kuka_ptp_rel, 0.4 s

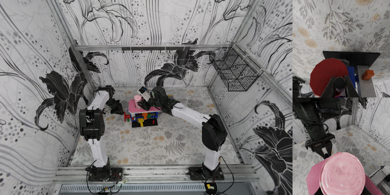R joints 40 109 88 -6 -22 -6, 386 104 238, 39 82 -42, 89 -46 -7, 39. L joints 0 115 97 -74 25 -93, 377 241 117, -2 -40 -91, 100 6 -5, 14. Camera -129 58 895, 64 0 -77, -1 -100 -1

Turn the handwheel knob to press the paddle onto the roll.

R: PTP_REL {A1 0.00, A2 0.04, A3 -0.19, A4 0.42, A5 0.12, A6 0.00}
R: GRIP(66.3)
L: PTP_REL {A1 0.17, A2 0.45, A3 0.69, A4 -0.36, A5 -0.32, A6 0.09}
L: GRIP(0.0)
